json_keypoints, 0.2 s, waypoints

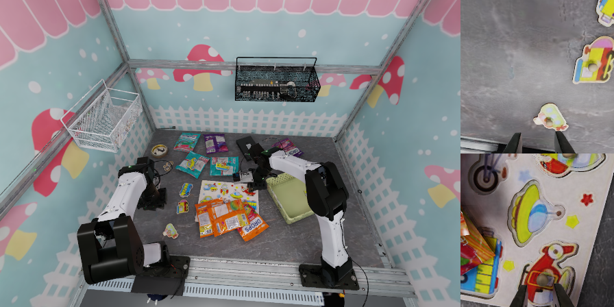R 336 -24 40, -8 30 -95, 98 17 -3, 24. L 190 355 101, 0 0 -100, 26 -97 0, 28. Camera -117 55 833, 64 3 -77, 6 -100 1
{"right": {"points": [346.2, -59.6, 154.0, 314.5, -27.3, 40.7, 357.8, -19.8, 39.3]}, "left": {"points": [190.2, 355.3, 220.8, 195.9, 331.3, 100.9, 183.6, 378.1, 100.7]}}

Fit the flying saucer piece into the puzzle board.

{"right": {"points": [343.4, -62.8, 245.7, 315.1, -29.2, 131.7, 359.6, -21.5, 131.9]}, "left": {"points": [190.3, 355.3, 220.7, 196.0, 331.4, 100.8, 183.7, 377.8, 100.6]}}
